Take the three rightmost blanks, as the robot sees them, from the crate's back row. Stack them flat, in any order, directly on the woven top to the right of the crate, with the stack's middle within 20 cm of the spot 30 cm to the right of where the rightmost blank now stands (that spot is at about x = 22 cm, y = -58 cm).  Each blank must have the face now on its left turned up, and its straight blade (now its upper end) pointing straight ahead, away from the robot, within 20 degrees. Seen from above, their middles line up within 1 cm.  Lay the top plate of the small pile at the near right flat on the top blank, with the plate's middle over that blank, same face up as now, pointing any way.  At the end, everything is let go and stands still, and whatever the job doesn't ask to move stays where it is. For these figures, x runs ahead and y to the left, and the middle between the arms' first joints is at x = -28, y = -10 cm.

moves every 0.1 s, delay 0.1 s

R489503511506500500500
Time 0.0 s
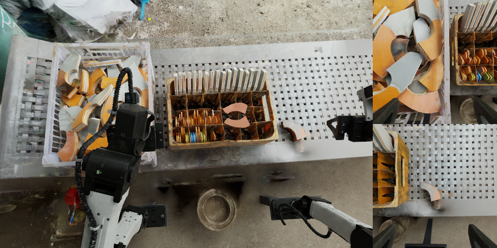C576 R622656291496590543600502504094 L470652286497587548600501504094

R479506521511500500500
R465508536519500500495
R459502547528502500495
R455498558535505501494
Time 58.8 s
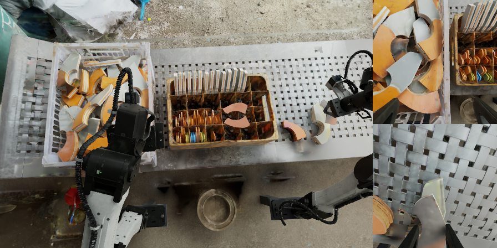C576 R649706316497600509596501526035 L470652286497587548600501504094

R502530496497506501500
R501533496497504501500
R500528497498503500500
R501521498
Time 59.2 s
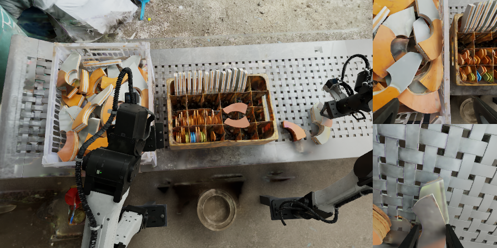C576 R648714315496600506597503523035 L470652286497587548600501504094

R501514498
R501510498
R500509497
R500509495
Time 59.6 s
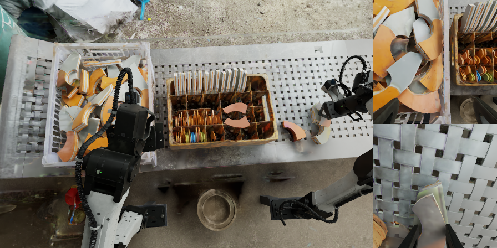C576 R648715316497600508597502523035 L470652286497587548600501504094

R500509495
R500509494
R499508495
R500505496
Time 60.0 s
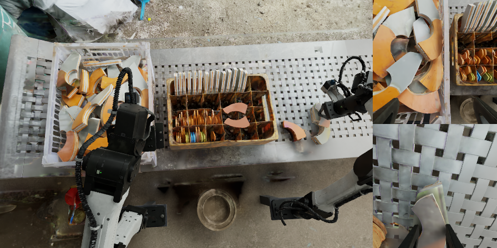C576 R648717315496600507597502522035 L470652286497587548600501504094

R500502498
hold
hold
R500500500500499500520
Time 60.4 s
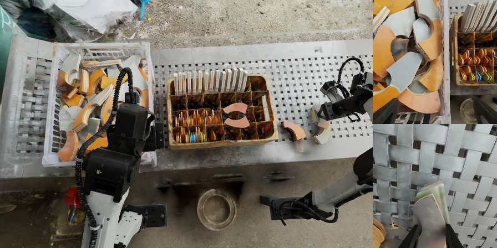C576 R648717314497600506598502522035 L470652286497587548600501504094

R500500500500499500520
R500499500500499500513
hold
hold
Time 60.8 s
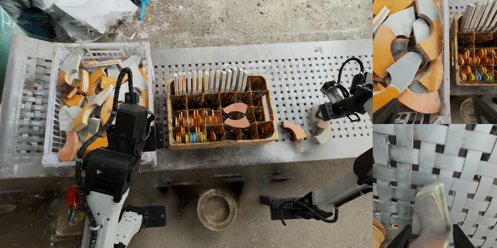C576 R648717314496600506598502522054 L470652286497587548600501504094

hold
R500484501503500500500
R500468501505500500500
R503449501511500500500
R505430500516500500500
R510420498521499500500
R511420497525498502500
R505451497517497503500
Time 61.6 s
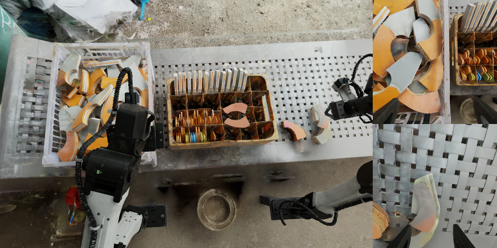C576 R653701314500598521598496519054 L470652286497587548600501504094

R497481499510497503500
R491497501504496503500
R489499501503496503500
R491492505505496502500
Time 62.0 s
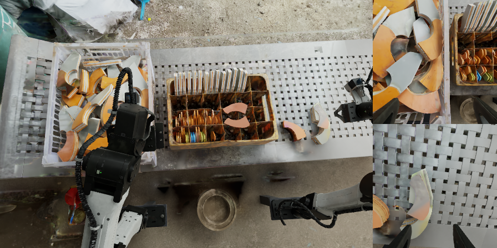C576 R655698311499597524598497518054 L470652286497587548600501504094

R491491506505496502500
R491491506505497502500
R492490506505497502500
R493491506505497502500
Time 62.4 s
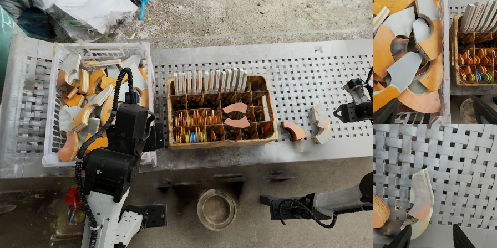C576 R654698312497597524598498519054 L470652286497587548600501504094

R495491504504498501500
R497492503503499500500
R499493501
R500496500
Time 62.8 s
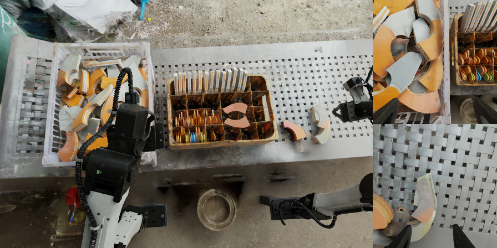C576 R653696313496596527598499521054 L470652286497587548600501504094

hold
hold
hold
hold
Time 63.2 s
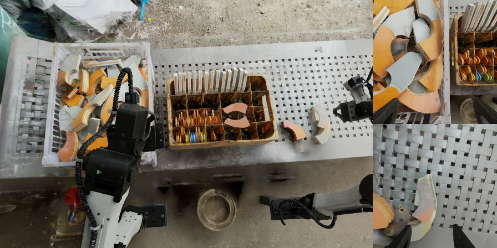C576 R653696313496596528598498521054 L470652286497587548600501504094

hold
hold
hold
hold
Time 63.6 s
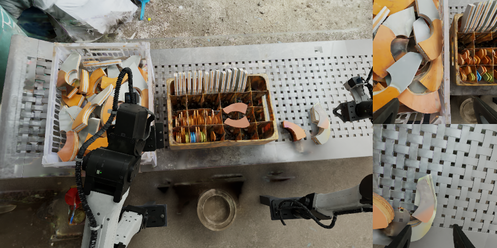C576 R653696313496596528598498521054 L470652286497587548600501504094

hold
hold
hold
hold
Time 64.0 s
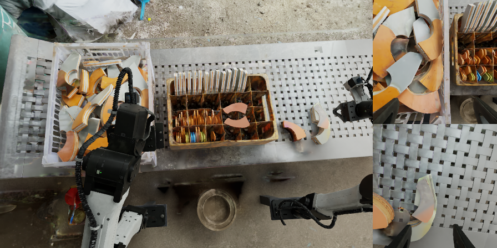C576 R653696313496596528598498521054 L470652286497587548600501504094

hold
hold
hold
hold
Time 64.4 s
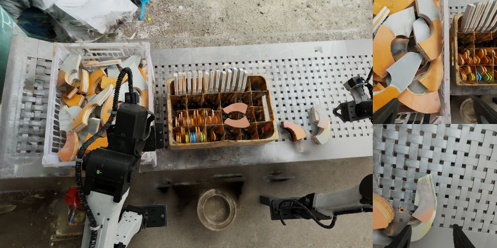C576 R653696313496596528598498521054 L470652286497587548600501504094

done
